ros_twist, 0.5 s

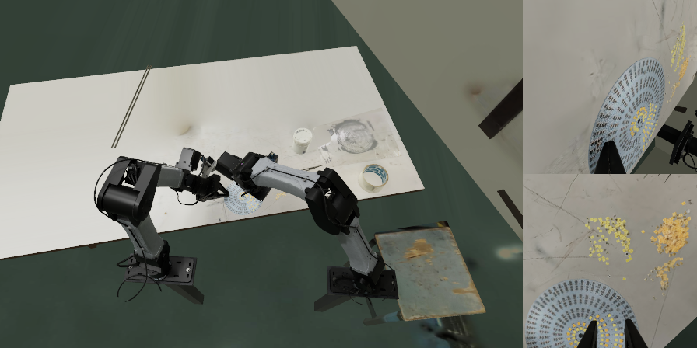R 279 25 58, 33 -16 -93, -54 -84 -5, 24. L 270 139 14, 11 -71 -70, 5 -70 72, 0. Camera -182 4 1000, 48 1 -88, 6 -100 2

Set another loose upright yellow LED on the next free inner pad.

right_twist: {linear: {x: 0.026, y: -0.024, z: -0.032}, angular: {x: -0.05, y: 0.03, z: -0.15}}
right_gripper: {position: 0.025}
left_twist: {linear: {x: 0.000, y: 0.000, z: 0.000}, angular: {x: 0.00, y: 0.00, z: 0.00}}
left_gripper: {position: 0.000}
